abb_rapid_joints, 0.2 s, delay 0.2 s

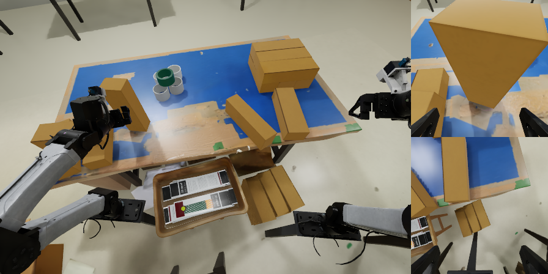R joints -12 77 98 -84 -5 -11, 278 -442 308, 47 -1 -88, -1 -100 1, 95. L joints -6 55 43 -20 -18 -11, 324 414 221, 84 22 -50, 25 -97 0, 95. Camera -82 1 720, 52 8 -85, 7 -100 -5
T_ROB_R: MoveAbsJ [-12.0,77.3,98.4,-83.7,-5.1,-10.7], vmax, fine, tool0;
T_ROB_R: g_MoveTo 94.6;
T_ROB_L: MoveAbsJ [-6.5,54.8,42.9,-20.2,-17.8,-11.2], vmax, fine, tool0;
T_ROB_L: g_MoveTo 94.6;

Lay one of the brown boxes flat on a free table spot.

T_ROB_L: MoveAbsJ [-5.0,58.6,44.2,-15.9,-14.4,-9.2], vmax, fine, tool0;
